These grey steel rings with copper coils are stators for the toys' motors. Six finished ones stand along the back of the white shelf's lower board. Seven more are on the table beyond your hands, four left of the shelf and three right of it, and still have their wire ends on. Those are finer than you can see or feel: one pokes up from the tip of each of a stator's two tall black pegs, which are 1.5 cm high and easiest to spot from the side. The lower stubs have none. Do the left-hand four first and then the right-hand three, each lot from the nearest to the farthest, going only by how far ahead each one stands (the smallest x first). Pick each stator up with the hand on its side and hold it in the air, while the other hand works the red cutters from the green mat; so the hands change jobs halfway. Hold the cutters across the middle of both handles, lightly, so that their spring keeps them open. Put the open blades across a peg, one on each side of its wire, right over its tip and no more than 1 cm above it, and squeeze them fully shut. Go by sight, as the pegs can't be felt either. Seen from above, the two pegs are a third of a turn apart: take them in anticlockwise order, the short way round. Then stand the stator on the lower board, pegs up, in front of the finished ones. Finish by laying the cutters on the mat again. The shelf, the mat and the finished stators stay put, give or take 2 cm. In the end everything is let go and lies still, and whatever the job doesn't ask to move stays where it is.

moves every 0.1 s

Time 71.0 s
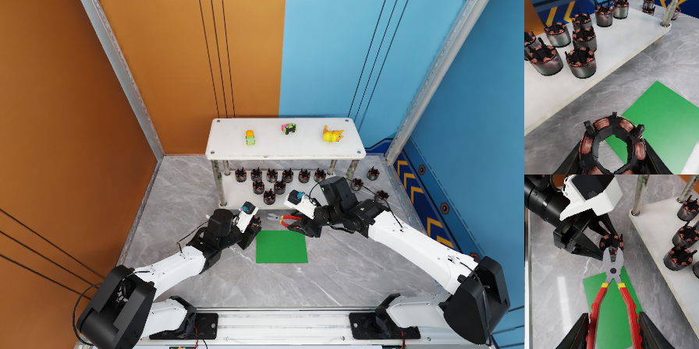C549 R520671347427565522530502595046 L493692357560552561572499431050

R478513514501502499500 L511475507507499494490
R488505511502503500500 L506474508507498494490
R494497509503503501500 L506474508508499494490
R498492507503502502500 L506474508508499494490
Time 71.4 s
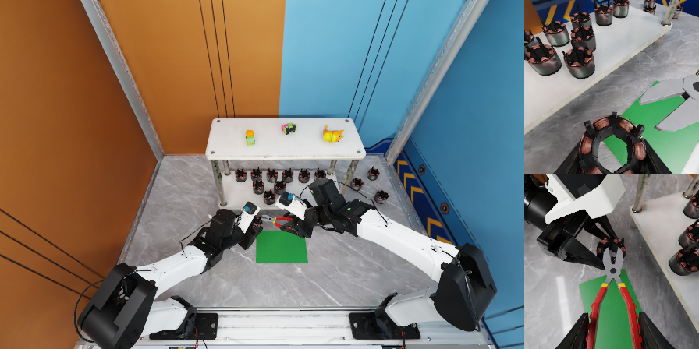C549 R516675349428566523532502595046 L494692357559552562573499432050

R498492505503501501500 L506474508508500494490
R499493504 L506474507508500494490
R499493504 L506477506507500495490
R499493503 L504483503505500496490
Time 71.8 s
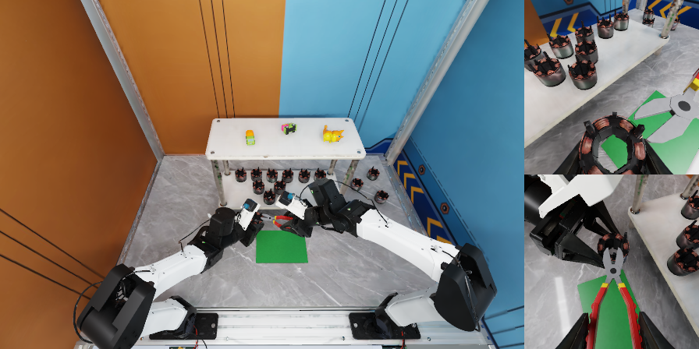C549 R516675350429566523532501595046 L495687359560547565573500432050

R499493503 L502490501503500498490
R498493503 L500497500
R499494502
R499496501 L499502499
